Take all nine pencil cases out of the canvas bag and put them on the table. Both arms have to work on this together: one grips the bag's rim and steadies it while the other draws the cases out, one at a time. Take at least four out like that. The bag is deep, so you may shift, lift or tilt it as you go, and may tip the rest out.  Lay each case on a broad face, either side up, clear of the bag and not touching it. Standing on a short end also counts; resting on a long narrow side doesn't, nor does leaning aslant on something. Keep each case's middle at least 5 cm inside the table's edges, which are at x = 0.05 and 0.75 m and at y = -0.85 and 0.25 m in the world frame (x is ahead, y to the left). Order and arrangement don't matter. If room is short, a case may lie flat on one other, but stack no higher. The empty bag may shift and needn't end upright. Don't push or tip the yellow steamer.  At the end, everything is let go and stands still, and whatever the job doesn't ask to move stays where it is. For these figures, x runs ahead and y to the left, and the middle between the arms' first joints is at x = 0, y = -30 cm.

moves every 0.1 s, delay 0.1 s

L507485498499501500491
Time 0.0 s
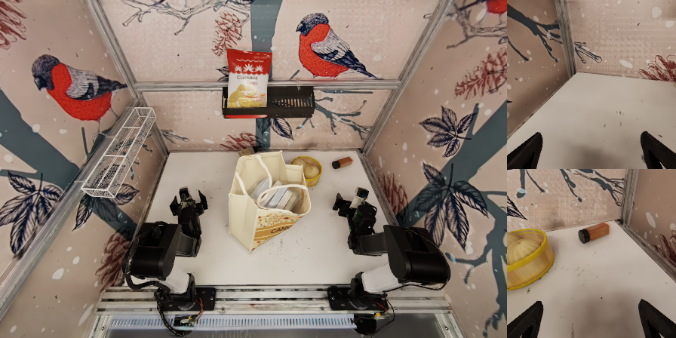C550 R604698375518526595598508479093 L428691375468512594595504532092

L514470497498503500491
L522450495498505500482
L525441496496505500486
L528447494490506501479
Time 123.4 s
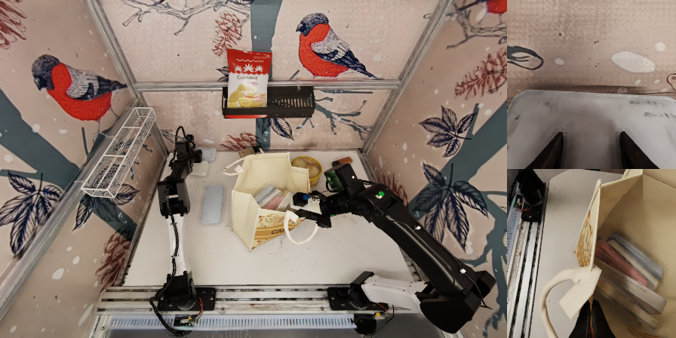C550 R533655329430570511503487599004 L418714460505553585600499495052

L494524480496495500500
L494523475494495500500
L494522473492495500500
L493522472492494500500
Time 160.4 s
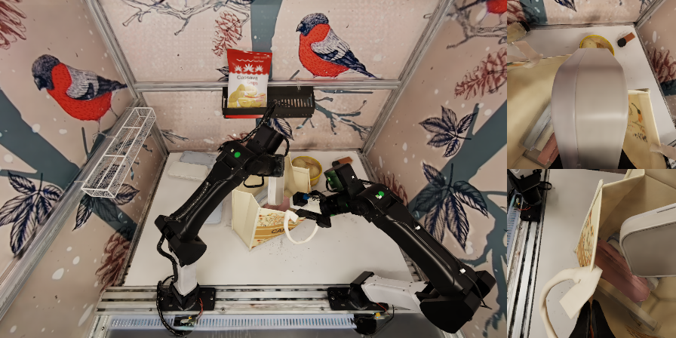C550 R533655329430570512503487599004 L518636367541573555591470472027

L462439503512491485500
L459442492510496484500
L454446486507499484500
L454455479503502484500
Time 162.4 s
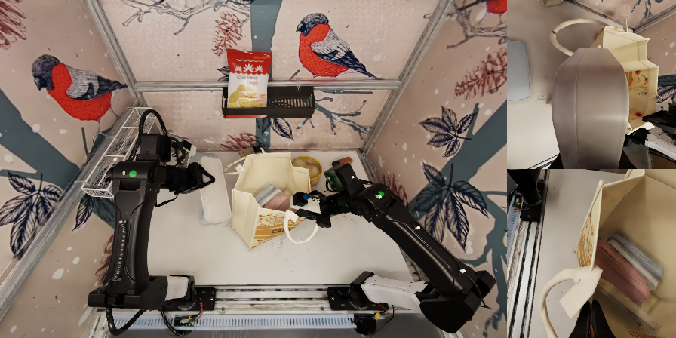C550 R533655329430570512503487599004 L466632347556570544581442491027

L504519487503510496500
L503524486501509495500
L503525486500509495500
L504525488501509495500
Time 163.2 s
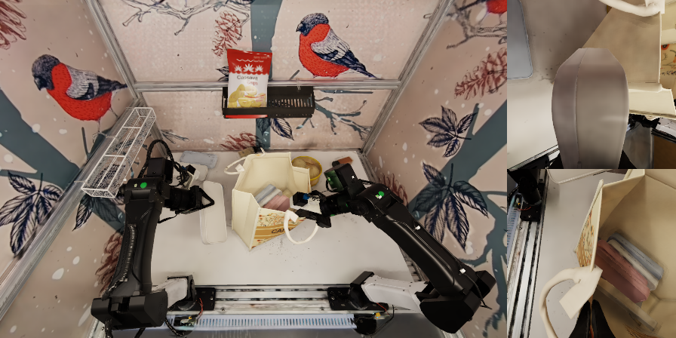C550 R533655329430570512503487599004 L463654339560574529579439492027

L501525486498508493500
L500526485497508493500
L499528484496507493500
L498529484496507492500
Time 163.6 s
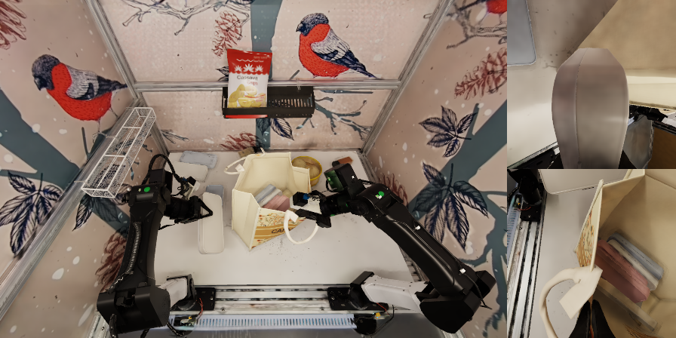C550 R533655329430570512503487599004 L461664336562576522578438494027

L498531484495507491500
L497533484494506491500
L500523488496506492500
L501522490498505492500
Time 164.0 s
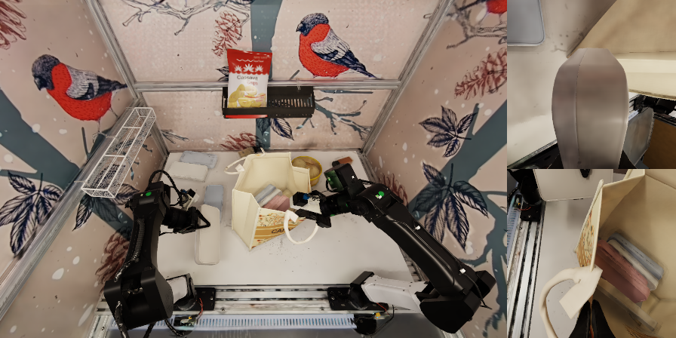C550 R533655329430570512503487599004 L457679331564576512577436499027

L500525491499504492500
L498534489496503492500
L499525492497503493500
L500525495499503494500
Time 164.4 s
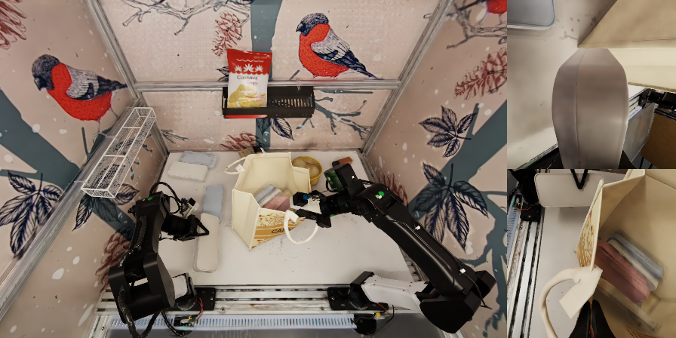C550 R533655329430570511503487599004 L454689328566574506575433501027

L500526496500503495500
L501529494499502494500
L501520495499501495500
L502515498501501496500
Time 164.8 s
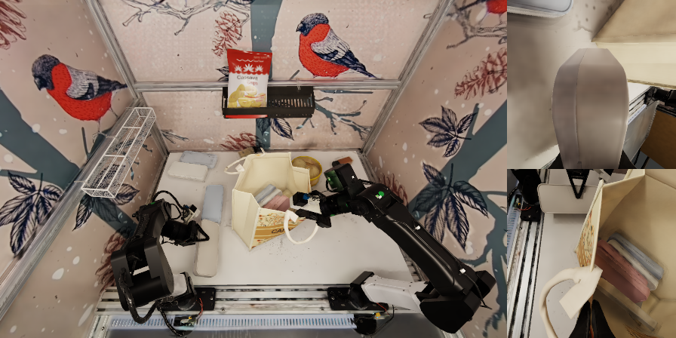C550 R533655329430570511503487599004 L453699327568573502573432501027

L503512499502501496500
L505513497500500495500
L505512495500500495500
L505508496500500495500
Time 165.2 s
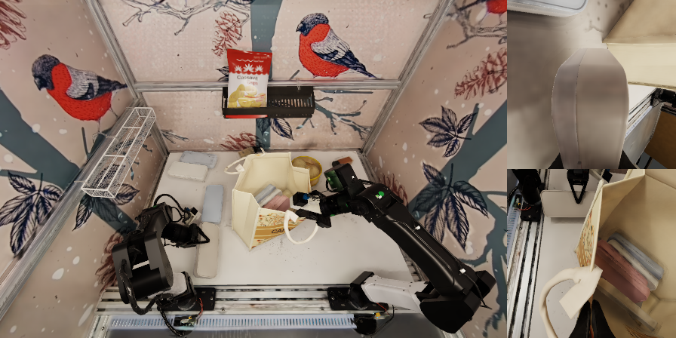C550 R533655329430570511503487599004 L453704327568574503574432500027

L505506496500500495500
L505505496499500495500
L506505495499500495500
L506505495499500495500
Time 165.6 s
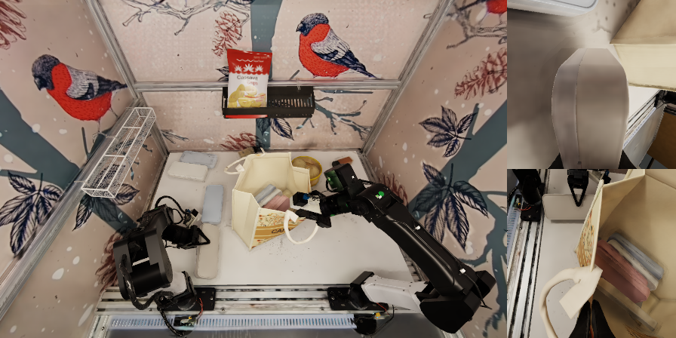C550 R533655329430570511503487599004 L452708327568574503574432499027

L506503495499500495500
L506501495499500495500
L505499495499500496500
L505499495499500496500
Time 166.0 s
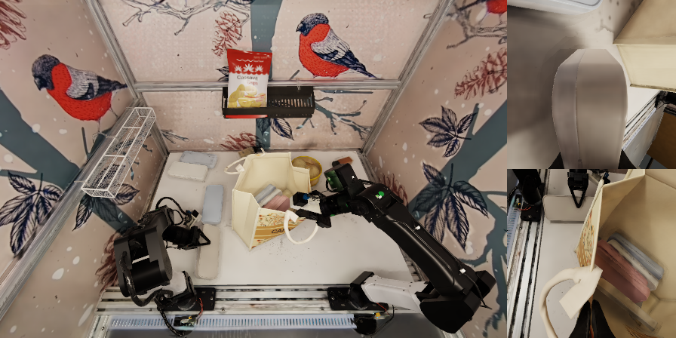C550 R533655329430570511503487599004 L453710327568573503573432499027

L505499495499500496500
L505499495499500496500
L505499495499500496500
L505499495499500496500
L505498495499500496500
L504497497499500497500
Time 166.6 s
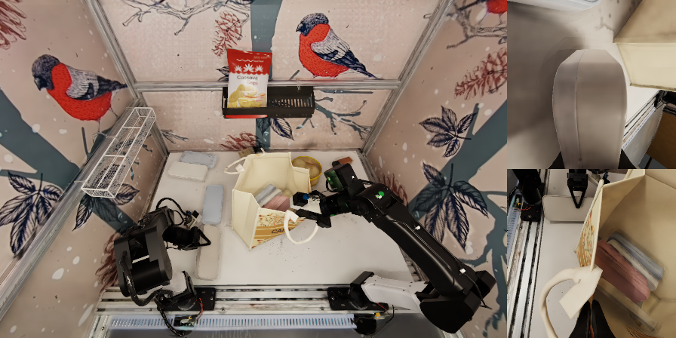C550 R533655329430570511503487599004 L453710327569573503573431500026

L503497498
L503497498
L503497498
L503497498
L503497498
L503497498
L503497498
L503497498
L502497498
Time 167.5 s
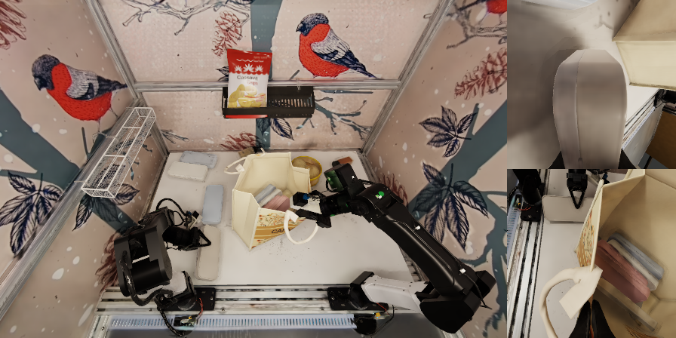C550 R533655329430571511503487599004 L453710327569572503572431499026

L502497498
L502498499
L502498499
L501498500
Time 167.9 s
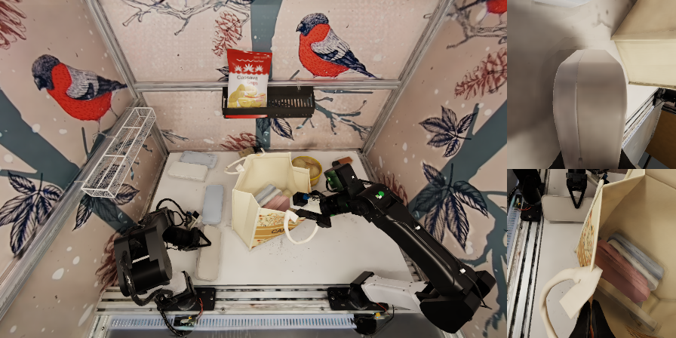C550 R533655329430571511503487599004 L453710326570572502572430499026

L501498499
L501498499
L501498500
R500499501499500499500 L501498500500499499540
R499498501 L501498500500499499540
R497496504498500498500 L491498500500499499523
R494493507498500498500 L480498499
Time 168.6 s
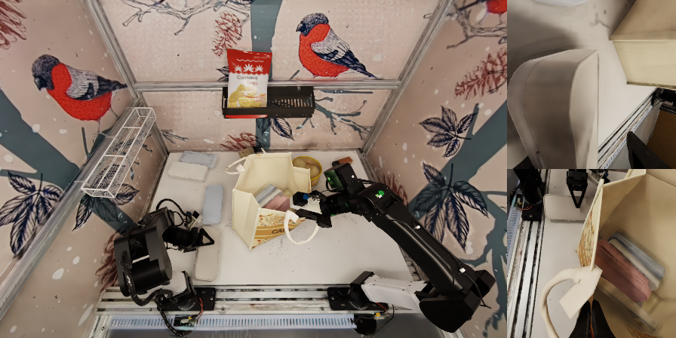C550 R533655329431571511503488599004 L454709326571571502571429499065

R492491510497500498500 L470497500
R491490511497500497500 L465496501
R490490511497500497500 L467492499501504503500
R489490511497500497500 L471490496500505503500
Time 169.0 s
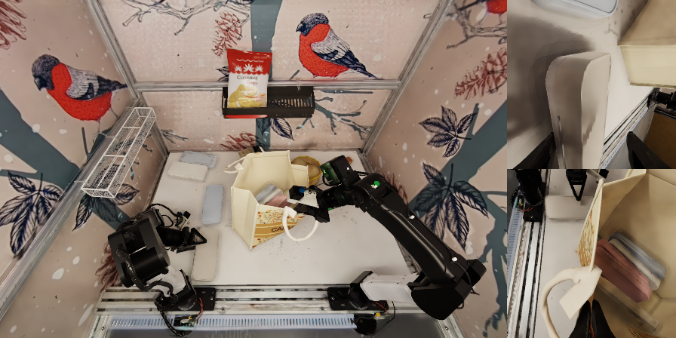C550 R531653332433574507503493600004 L445709327573569506569427503065

R490491510498500498500 L480477494499506503500
R491493509498500498500 L486466494498505503500
R493494507 L491464493497505503500
R494495506 L501461497500503504500
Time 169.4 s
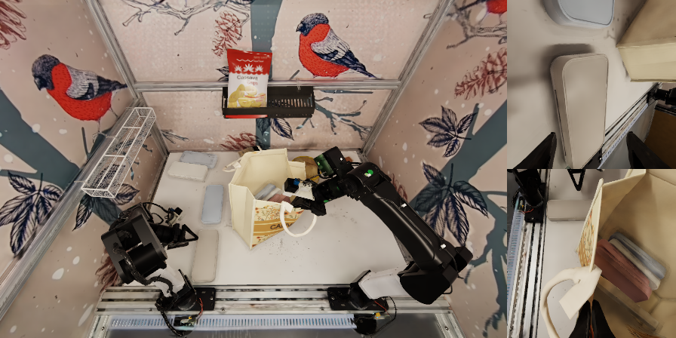C550 R529650335435576504503497600004 L438702328572569506569428500065

R494496505500500500500 L509459500503502505500
R495497504 L510468500503501504500
R495497503 L512466505504500504496
R495498502 L514464509504499503500
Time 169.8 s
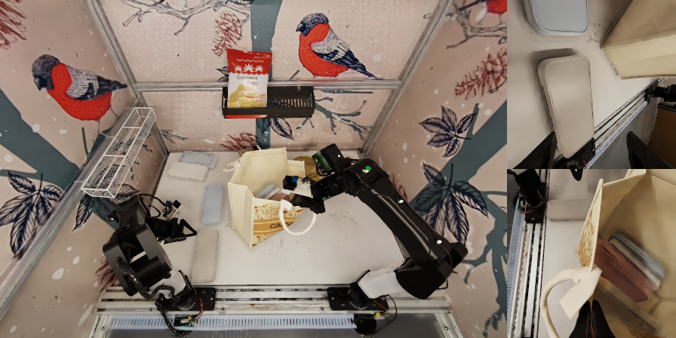C550 R529650336436577504503498600004 L440692329570571508572431494065

R495498502 L515459513506498504500
R495498502 L516455514507498504495
R496498502 L517455514507497503495
R495498502 L518455514506497502500
